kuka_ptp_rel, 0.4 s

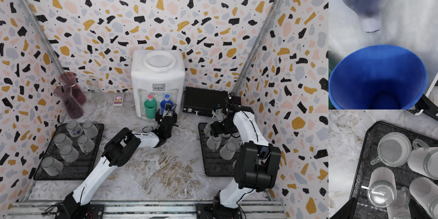R joints -9 95 77 -58 -7 -24, 352 -348 136, 27 6 -96, 26 -97 1, 78. L joints -46 150 101 39 -44 -5, 538 -80 74, 99 -4 -11, -4 -100 -2, 83. Camera -127 -31 872, 65 -3 -76, -1 -100 4

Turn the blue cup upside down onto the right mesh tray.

R: PTP_REL {A1 -0.02, A2 -0.43, A3 -0.57, A4 0.45, A5 -0.17, A6 0.02}
R: GRIP(78.1)
L: PTP_REL {A1 0.07, A2 0.10, A3 0.05, A4 -0.12, A5 0.10, A6 0.09}
L: GRIP(83.0)
